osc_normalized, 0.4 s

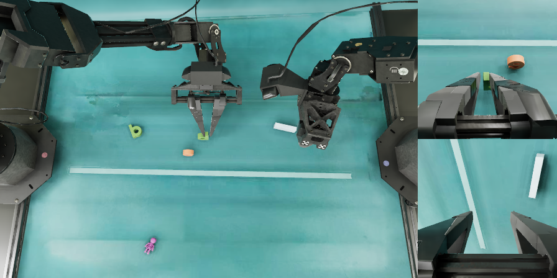R 41 -185 82, -34 8 -94, 91 -20 -35, 36. L 63 21 49, -87 0 -50, 0 100 1, 6. Camera -137 11 692, 27 1 -96, 0 -100 -1

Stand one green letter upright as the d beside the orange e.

[0.000, 0.000, 0.000, 0.000, 0.000, 0.000, -0.28, -0.119, 0.021, 0.008, 0.003, -0.001, -0.002, 1.00]
